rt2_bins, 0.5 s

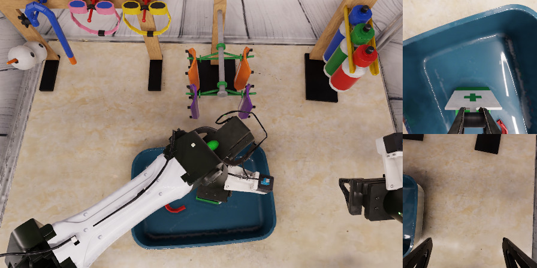R 252 -329 218, 52 6 -85, 10 -100 -1, 87. L 258 -60 118, -7 -33 -94, -98 21 0, 23. Camera 154 -4 754, 34 1 -94, 2 -100 0

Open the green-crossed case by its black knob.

0 128 128 128 128 128 128 15 128 128 128 128 128 128 227
